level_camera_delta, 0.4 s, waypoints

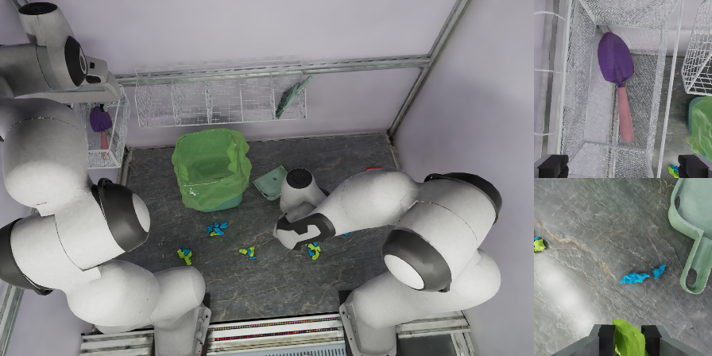R 84 1030 409, -1 100 0, 51 1 86, 18. L -499 684 593, -13 99 -7, 97 14 18, 75. Camera 1146, 0 88 48, 100 0 0

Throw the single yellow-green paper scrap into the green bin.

R452361559499540499496 L500500500500500500503
